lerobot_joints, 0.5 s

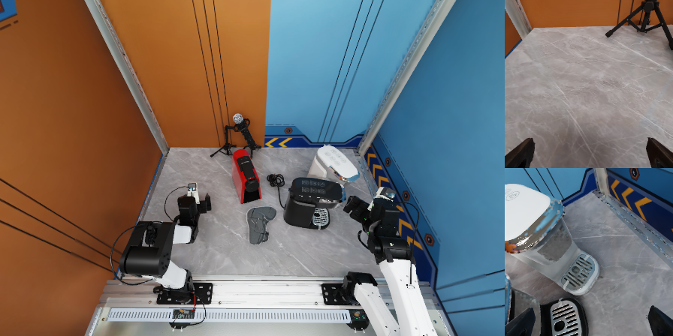R joints -5 38 39 -33 8 25, 258 -354 208, 82 -22 -53, -42 -87 -27, 95. L joints -3 89 20 46 -9 1, 382 316 68, 91 12 -40, 9 -99 -8, 95. Camera -123 45 896, 63 1 -78, 1 -100 -1
{"right_j1.pos": -5.1, "right_j2.pos": 38.1, "right_j3.pos": 39.3, "right_j4.pos": -32.8, "right_j5.pos": 8.4, "right_j6.pos": 24.8, "right_grip.pos": 100, "left_j1.pos": -2.6, "left_j2.pos": 88.6, "left_j3.pos": 20.2, "left_j4.pos": 45.5, "left_j5.pos": -9.0, "left_j6.pos": 0.8, "left_grip.pos": 100}

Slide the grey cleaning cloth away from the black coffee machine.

{"right_j1.pos": -5.1, "right_j2.pos": 38.1, "right_j3.pos": 39.3, "right_j4.pos": -32.8, "right_j5.pos": 8.4, "right_j6.pos": 24.8, "right_grip.pos": 100, "left_j1.pos": -13.4, "left_j2.pos": 64.1, "left_j3.pos": 22.0, "left_j4.pos": 9.9, "left_j5.pos": -15.0, "left_j6.pos": -5.0, "left_grip.pos": 100}
